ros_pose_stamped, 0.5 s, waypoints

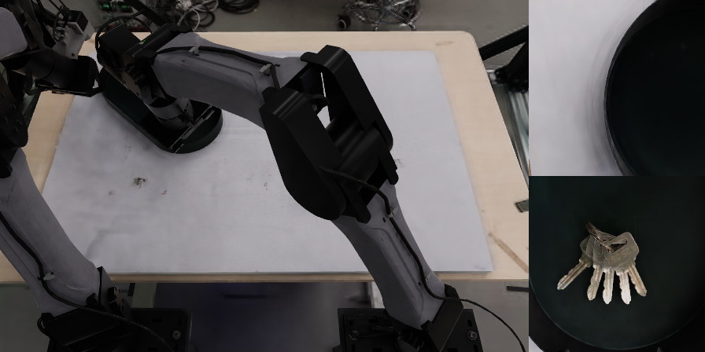R 346 146 73, 33 2 -94, 72 -66 23, 50. L 460 347 61, 45 -15 -88, -19 -98 7, 31. Camera -54 2 633, 47 0 -88, 0 -100 0
right_pose: {position: {x: 0.3465, y: 0.1457, z: 0.0728}, orientation: {x: 0.897, y: 0.409, z: 0.158, w: 0.058}}
right_gripper: {position: 0.0504}
left_pose: {position: {x: 0.4599, y: 0.3474, z: 0.0611}, orientation: {x: 0.966, y: -0.082, z: 0.238, w: 0.057}}
left_gripper: {position: 0.0314}

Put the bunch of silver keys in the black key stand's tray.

right_pose: {position: {x: 0.2833, y: 0.1268, z: 0.1359}, orientation: {x: 0.891, y: 0.389, z: 0.230, w: -0.044}}
right_gripper: {position: 0.0507}
left_pose: {position: {x: 0.4322, y: 0.3828, z: 0.1499}, orientation: {x: 0.927, y: -0.233, z: 0.284, w: 0.078}}
left_gripper: {position: 0.0319}
